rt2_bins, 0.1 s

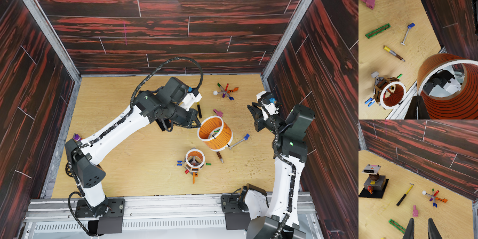R 304 -305 316, 86 43 -29, 48 -86 16, 16. L 243 -100 286, -3 -73 -69, -48 -59 65, 4. Camera -108 -8 936, 50 -3 -86, -3 -100 1

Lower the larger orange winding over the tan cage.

0 127 127 121 130 140 122 211 125 129 126 137 119 121 255
